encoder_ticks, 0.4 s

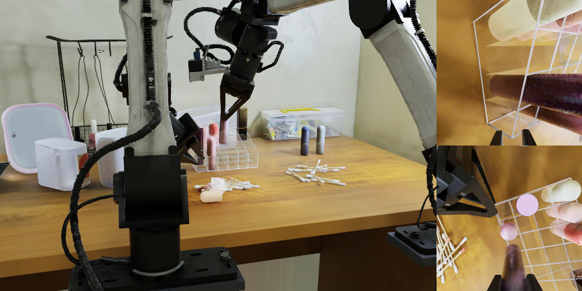R joints 29 123 114 -64 -13 -44, 409 40 131, 15 33 -93, 96 -27 6, 19. L joints -3 106 54 -5 36 -20, 398 106 38, 41 -61 -68, -7 -76 64, 15. Camera -484 261 292, 94 -22 -25, -22 -97 0
2376,3452,3350,1325,1905,1545,19,2009,3253,2659,1994,2458,1825,15

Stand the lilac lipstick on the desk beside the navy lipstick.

2371,3455,3353,1326,1900,1539,15,2009,3253,2659,1994,2458,1825,14
